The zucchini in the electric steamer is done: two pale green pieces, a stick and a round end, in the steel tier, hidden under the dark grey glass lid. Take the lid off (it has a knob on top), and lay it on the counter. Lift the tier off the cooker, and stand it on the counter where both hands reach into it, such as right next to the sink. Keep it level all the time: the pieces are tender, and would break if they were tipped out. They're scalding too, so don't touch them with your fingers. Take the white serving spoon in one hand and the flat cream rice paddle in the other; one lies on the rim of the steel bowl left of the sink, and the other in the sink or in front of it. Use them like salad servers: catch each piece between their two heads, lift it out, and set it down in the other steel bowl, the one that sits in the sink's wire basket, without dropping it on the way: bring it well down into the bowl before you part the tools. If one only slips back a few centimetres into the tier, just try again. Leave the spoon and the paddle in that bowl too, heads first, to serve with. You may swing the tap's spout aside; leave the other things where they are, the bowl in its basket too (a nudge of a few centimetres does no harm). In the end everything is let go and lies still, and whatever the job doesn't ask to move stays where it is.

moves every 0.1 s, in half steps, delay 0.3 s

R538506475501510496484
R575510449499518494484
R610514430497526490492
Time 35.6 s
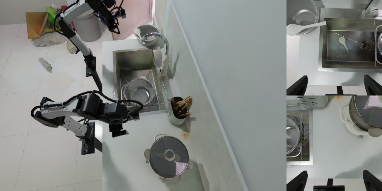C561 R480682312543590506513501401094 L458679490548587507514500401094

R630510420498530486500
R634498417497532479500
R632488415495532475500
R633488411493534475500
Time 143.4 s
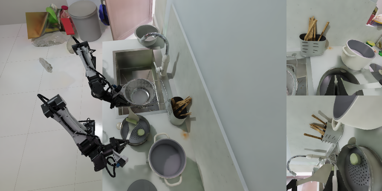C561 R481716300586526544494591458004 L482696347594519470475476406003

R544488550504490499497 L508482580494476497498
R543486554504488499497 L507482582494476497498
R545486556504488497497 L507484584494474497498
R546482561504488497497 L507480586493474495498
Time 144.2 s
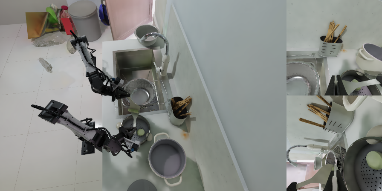C561 R491719320574528561498591459004 L481698364597518486490480403003

R550456549504490488497 L510464576487474492498
R551458557504488488497 L509464582487472492498
R549462555504488488497 L508466578489474492498
R548462561504486488497 L507466582489472492498
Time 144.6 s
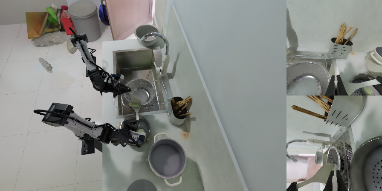C561 R496720331567529568501592460004 L482699374599516496499481402003

R550462567505486491497 L507466586487472490498
R545464558505488491497 L506466579487474492498
R546464565505486491497 L507466582487472490498
R547466571505486491497 L507466584489470490498
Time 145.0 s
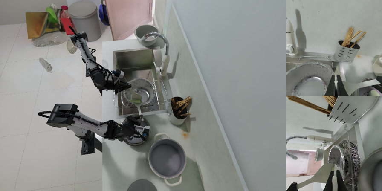C561 R500719340561529574504592460004 L482698381599515504507481402003

R541468560505488491497 L506468573489474492498
R540474564505488491497 L506470575489474490498
R539478568507488491497 L504474575489474490498
R542490578507486493497 L503486581489474490498
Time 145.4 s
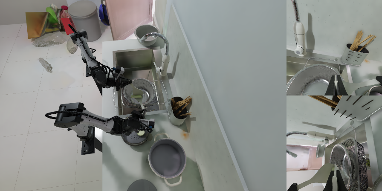C561 R505719350554529579507592461004 L483698389598513513516481403003

R542498576505486493497 L506492579489474490498
R538500564503490490497 L505498567487476490498
R535498555502492488497 L504500559485478488498
R528500546500494486497 L503504551485480488498
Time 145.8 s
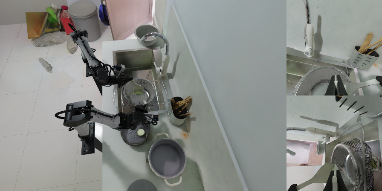C561 R509721360548529583510592462004 L484700397597513521523482404003

R527500538498496486497 L502510543485482488498
R524502531496498485497 L503516535487484490498
R525502525492500483497 L504524531489486492498
R524504519490502481497 L505534527491488493498
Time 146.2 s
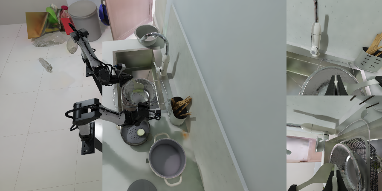C561 R511725367542530585511592462004 L484704402596511526528482406003

R524506517488502480497 L505538525493488495498
R522506515488502480497 L505538521493488495498
R520506517488502482497 L505536521495488495498
R518506516486502482497 L505536521493490495498
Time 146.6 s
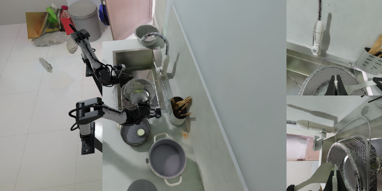C561 R511729370541533585513590459004 L484708404596510527529479407003

R518508518486502484497 L503538523495490495498
R514508518486502486497 L505536521495490495498
R512510518485502488497 L505534521495490495498
R512506518485502488497 L506530519495490495498
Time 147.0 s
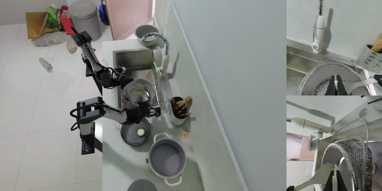C561 R512731371543536583518586453004 L484714404595510528530478407003

R512504518487502490497 L503526521494490497498
R512498516491502491497 L503518521496490497498
R510494515491502491497 L503516521494490497498
R510492515489502490497 L503518521495490495498
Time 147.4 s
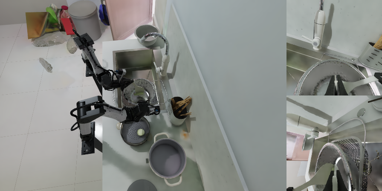C561 R511734372544540580522582447004 L484719404595510528530477407003

R510486515487502488497 L503516521495490495498
R510478515487502488497 L503512521495490495498
R514470514489502489497 L505504521495490495498
R515466512492502487497 L506500519494492497498
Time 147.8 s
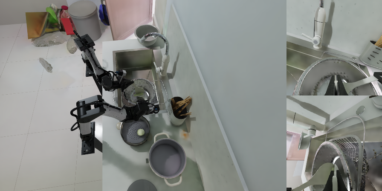C561 R511736373544544578522579443004 L484722404595510528530478407003

R513468508493502489497 L504502519496492497498
R513470506495504489497 L504502519496492497498
R513472506497504490497 L504502517496492497498
R513472506497504490497 L502502514498494498498
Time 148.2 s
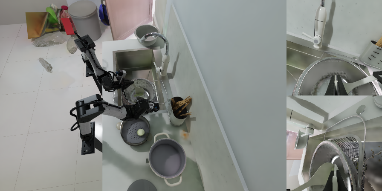C561 R511736375544546577523577440004 L484722405595510529530477408003

R513472506497502490497 L501502508
R513472506497502490497 L499502504
R513474506497502490497
R512476504499502490497
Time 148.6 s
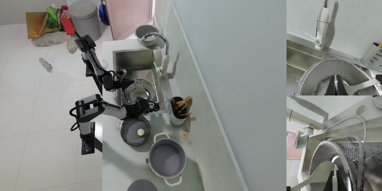C561 R511735375544547577523576440004 L484722407595509531532475409003

R510480501501502492497
R508486501
R506492501
R504494501
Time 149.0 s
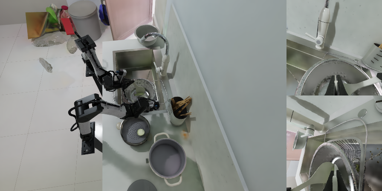C561 R511733375546547575525575438004 L484722407594509532533475409003

R502496502
R502496500
R502496500
R502496502
R502496502
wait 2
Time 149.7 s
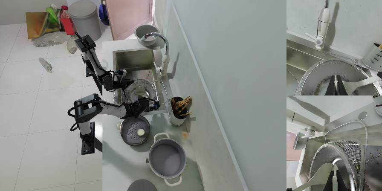C561 R512732375547547575526574438004 L484722407594509532533475409003

hold
hold
hold
hold
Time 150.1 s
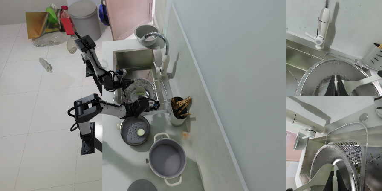C561 R512732375547546575527574438004 L484722407594509532533475409003

R500502500 L500500502
R500504500499500504497 L499500506502500502498
R501500504496500503497 L498498512501500504498
R501496508491500505497 L498496518503500506498
R500486518484500502497 L495494522503500506498
R497476524476500499497 L493490525505502507498
R493466519469500494497 L493488523503502506498
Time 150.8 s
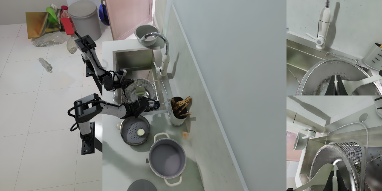C561 R512732375547546575527574438004 L484723407594509532533475409003

R492456511463502489497 L493486519501502506498
R497458496461502487497 L497488510501504504498
R500466484461502487497 L496492503501504504498
R502486466465502493497 L498486498498506502498
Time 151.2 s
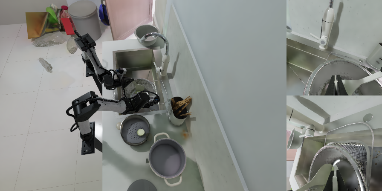C561 R512729381547553570528566431004 L483723411594510534535477409003

R502508454466504500497 L501482494496506501498
R503516446473502505497 L501476494496506501498
R506512442479502505497 L501468494496506501498
R507488450485502504497 L501448494494504499498
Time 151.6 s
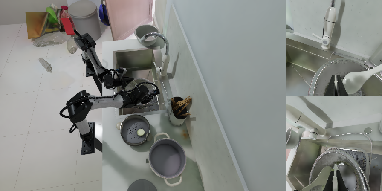C561 R513719381552556564534555424004 L483724413593511535536479409003

R505466458488502502497 L501434494494504499498
R500440472490500503497 L503414494494504497498
R495428477492500503497 L503398490492504497498
R491428477491502507497 L506386487492504497498
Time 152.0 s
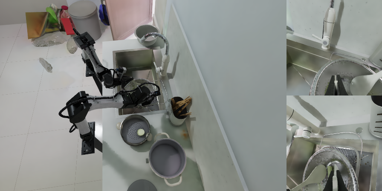C561 R515719377552561560534549420004 L483722413593512534536481408003

R487438474491502509497 L506384487494504499498
R483454461490506511497 L507398481496506499498
R481466447490508513497 L507412475498510502498
R476486422490516513497 L509436459498516502498
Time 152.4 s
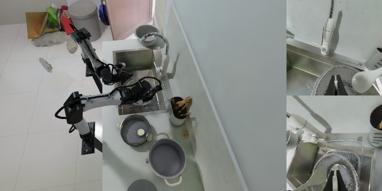C561 R516703377554559560536549420004 L483710413593511534535479409003

R474496406492520511497 L511450445500522502498
R469508395495524509497 L513458433500526502498
R466528391495526509497 L515466419500530502498
R468546405494524513497 L513474419500530502498
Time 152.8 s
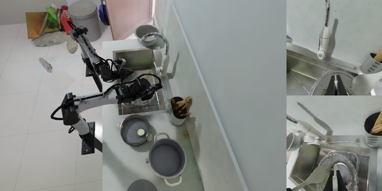C561 R515694372556559558533549419004 L484701410594511532533479408003

R470550407494526515497 L513488413502532502498
R472546406496528514497 L514496407502532502498
R471542401496530512497 L515492405500532500498
R467538397499530510497 L515484399496534499498
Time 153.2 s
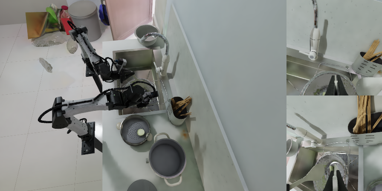C561 R511690358564557552526548416004 L486697403597512522525479405003

R467538399499530510497 L514476397494534497498
R467540401499530510497 L514474395494534497498
R464540403499530510497 L512478393494536497498
R462540404501530510497 L512480391494536497498
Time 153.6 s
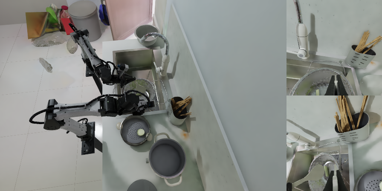C561 R507691344570556544515549414004 L489699394598514511514483402003

R462540404500530512497 L512480391494536497498
R460542406502530512497 L511478386495538495498
R456546407502530512497 L509478386494538497498
R453550415502528514497 L507478388494538497498
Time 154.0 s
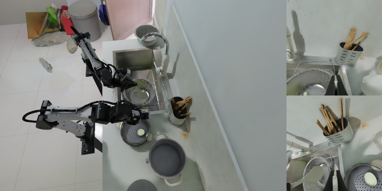C561 R503691330577554533504549413004 L492699382599515499502483401003

R450548417504528515497 L505478386494538497498
R450548419506528515497 L503482383498538498498
R453550429506524515497 L500488393500536498498
R456554440506520515497 L497494397502534500498
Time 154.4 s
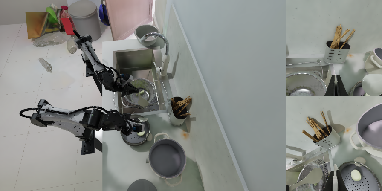C561 R498690315583552520490549413004 L495698370598515486488482402003

R458554452508516515497 L496498407502532500498
R461554457508514515497 L495496413500530500498
R468552470506510515497 L491496428500526500498
R473552478506508513497 L490496436500524500498
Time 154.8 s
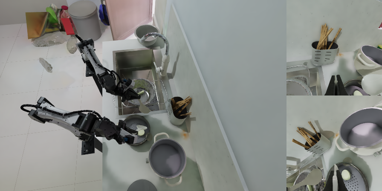C561 R493690303586550507478550416004 L497698358595515473476482405003

R474554482506506513497 L490494440498522498498
R474552480506506513497 L490494440498520498498
R478548481506504513497 L491494444498518498498
R480546485505504511497 L491492446498518498498
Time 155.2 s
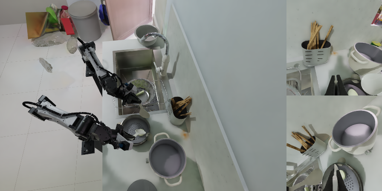C561 R490692297586551502472550418004 L498699351593516466469483407003

R483546492504502513497 L488490454496516497498
R483546492505502511497 L488490454496514497498
R483542488505502511497 L488492452496514497498
R483544488505502511497 L490492454496514497498
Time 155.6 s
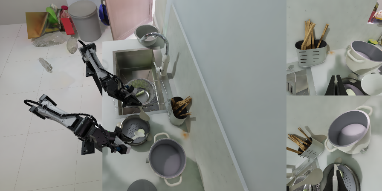C561 R488693294586551499469551420004 L498700348591517462465483408003

R487540494503500510497 L487492460498514498498
R488540498503498510497 L488490466496512497498
R490538501503498510497 L488486468496510497498
R490538501503498510497 L488486468496510497498
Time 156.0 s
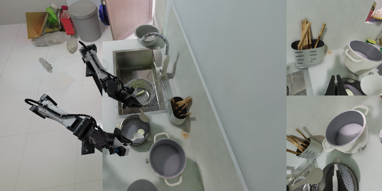C561 R487694292586551497467551421004 L498701346590516460463483409003

R490538501503498510497 L488486468496510497498
R492532499503498508497 L490488472496510497498
R494522499503498506497 L492494483498506500498
R496514501 L497498492
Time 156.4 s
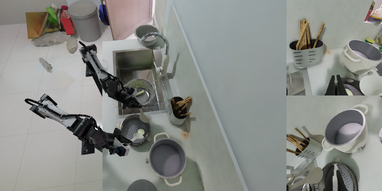C561 R486696292585552497466551421004 L498700344590516459461483409003

R497510504
R498510502
R500508502
R500506500
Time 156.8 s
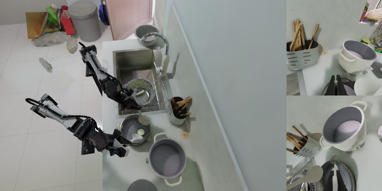C561 R485698292585553498466551421004 L497699341588515455458482411003

R500506500
hold
hold
hold
